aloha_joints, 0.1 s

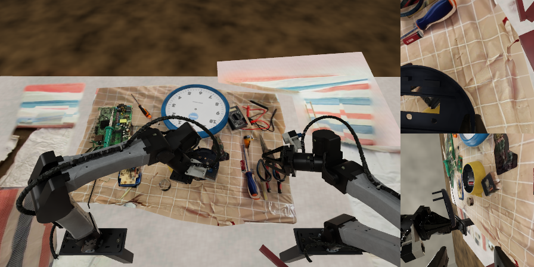R joints 21 59 32 -9 -45 60, 223 -187 177, 28 87 -41, -8 -41 -91, 46. L joints -57 96 78 -50 17 53, 171 47 151, -5 -47 -88, -92 37 -14, 6. Camera -146 42 876, 56 -1 -83, 0 -100 1
[-0.992, 1.671, 1.366, -0.871, 0.305, 0.934, 0.07, 0.360, 1.021, 0.552, -0.156, -0.788, 1.051, 0.49]

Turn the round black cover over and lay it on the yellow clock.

[-0.888, 1.656, 1.407, -0.859, 0.344, 0.940, 0.00, 0.578, 1.257, 0.363, 0.563, -0.669, 1.483, 0.45]
